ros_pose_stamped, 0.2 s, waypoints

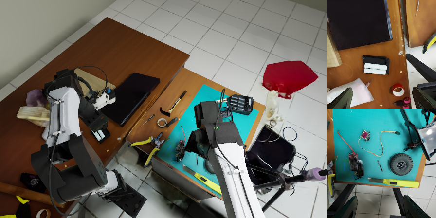R 270 -5 160, 18 -1 -98, 13 -99 3, 68. L 165 397 134, 15 -2 -99, -20 -98 -1, 88. Camera 45 13 784, 40 26 -88, 54 -84 0
right_pose: {position: {x: 0.2701, y: -0.0053, z: 0.1605}, orientation: {x: 0.994, y: 0.069, z: 0.089, w: 0.009}}
right_gripper: {position: 0.0681}
left_pose: {position: {x: 0.1645, y: 0.3969, z: 0.1337}, orientation: {x: 0.992, y: -0.100, z: 0.076, w: 0.005}}
left_gripper: {position: 0.0878}

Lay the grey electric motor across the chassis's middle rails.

right_pose: {position: {x: 0.2753, y: 0.0231, z: 0.1520}, orientation: {x: 0.994, y: 0.058, z: 0.092, w: 0.000}}
right_gripper: {position: 0.0677}
left_pose: {position: {x: 0.1566, y: 0.4080, z: 0.1116}, orientation: {x: 0.990, y: -0.126, z: 0.058, w: 0.004}}
left_gripper: {position: 0.0875}
